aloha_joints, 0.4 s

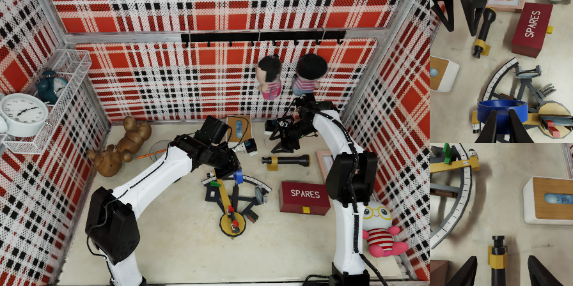R joints 4 132 126 -72 -36 -83, 485 -173 153, 12 59 -80, 99 -4 12, 57. L joints -37 101 92 -44 19 37, 339 -19 222, 25 -60 -76, -97 -21 -15, 12. Camera -124 52 898, 64 0 -77, -1 -100 -1
[-0.640, 1.766, 1.597, -0.767, 0.334, 0.654, 0.12, 0.075, 2.307, 2.202, -1.264, -0.631, -1.443, 0.60]

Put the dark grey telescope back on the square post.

[-0.756, 1.823, 1.389, -0.548, 0.329, 0.497, 0.00, 0.032, 2.531, 2.447, -1.473, -0.462, -1.521, 0.62]
